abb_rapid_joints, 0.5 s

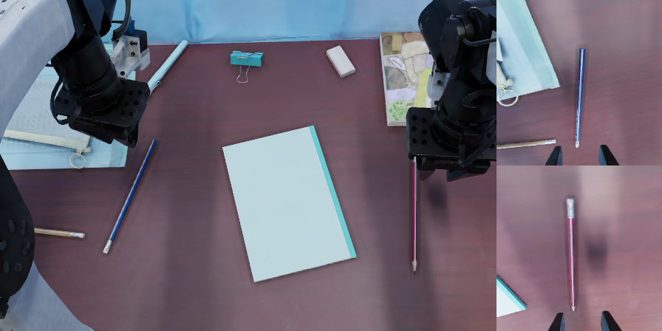R joints 10 97 69 -69 -1 15, 265 -179 91, -11 0 -99, -9 -100 1, 30. L joints -1 104 81 -73 -1 13, 311 229 107, -9 2 -100, -24 -97 1, 30. Camera -3 6 699, 42 8 -91, 3 -100 -7
T_ROB_R: MoveAbsJ [10.1,96.9,69.1,-68.5,-0.7,15.0], vmax, fine, tool0;
T_ROB_R: g_MoveTo 30.2;
T_ROB_L: MoveAbsJ [-0.8,103.6,81.2,-72.6,-0.6,13.1], vmax, fine, tool0;
T_ROB_L: g_MoveTo 30.0;

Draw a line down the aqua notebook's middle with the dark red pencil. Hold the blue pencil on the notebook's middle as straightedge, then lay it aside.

T_ROB_R: MoveAbsJ [10.9,100.2,66.9,-65.9,-2.3,16.0], vmax, fine, tool0;
T_ROB_R: g_MoveTo 30.1;
T_ROB_L: MoveAbsJ [-1.5,106.6,79.5,-70.8,-1.4,13.7], vmax, fine, tool0;
T_ROB_L: g_MoveTo 29.8;
